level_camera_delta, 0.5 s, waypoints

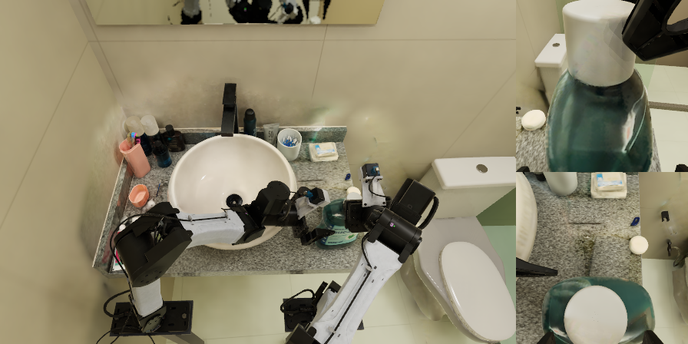R 253 690 353, -5 74 67, 100 0 8, 59. L 190 772 365, 95 30 13, 14 -1 -99, 94. Camera 940, 1 84 55, 100 -1 0

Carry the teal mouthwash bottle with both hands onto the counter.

R498460470498498500501 L442444491500501499501
